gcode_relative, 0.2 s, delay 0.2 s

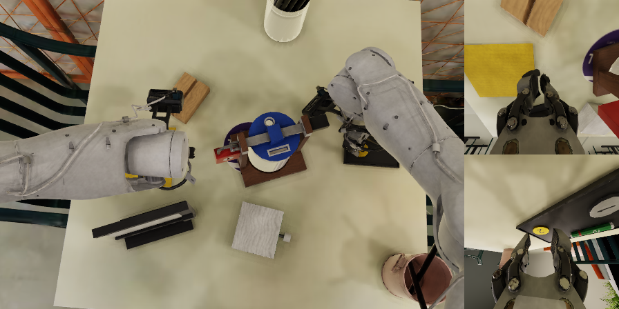R 464 -294 27, -21 -27 -94, 79 -61 -1, 42. L 421 114 42, 26 0 -96, 2 -100 0, 0. Camera 215 -20 915, 23 2 -97, 7 -100 0

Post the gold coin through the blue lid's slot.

T1 G91 G1 X-0.8 Y1.1 Z-4.8 A0.2 B0.1 C-0.1 S42.9
